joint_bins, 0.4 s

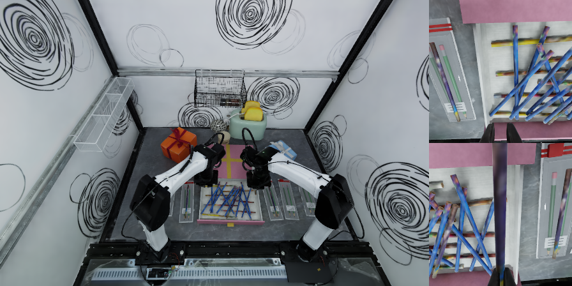R joints 38 101 82 -74 0 41, 249 -116 118, -2 -4 -100, -6 -100 4, 6. L joints -39 100 83 -74 0 -33, 256 116 130, 0 0 -100, -6 -100 0, 11. Camera -117 97 884, 64 -2 -77, -1 -100 2

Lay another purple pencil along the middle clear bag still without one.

128 127 126 129 128 128 0 128 128 129 127 128 128 28
